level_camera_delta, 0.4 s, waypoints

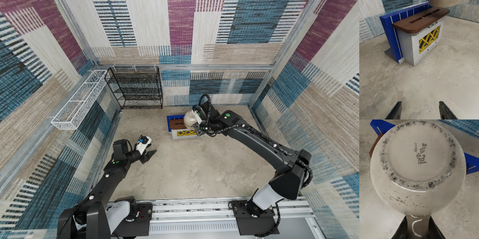R 95 562 402, -23 83 51, 90 -3 44, 19. L -169 669 334, 65 45 61, 68 1 -73, 51. Camera 799, -1 77 63, 100 1 0

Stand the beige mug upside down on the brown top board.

R484502509500498503481 L500500500500500500499
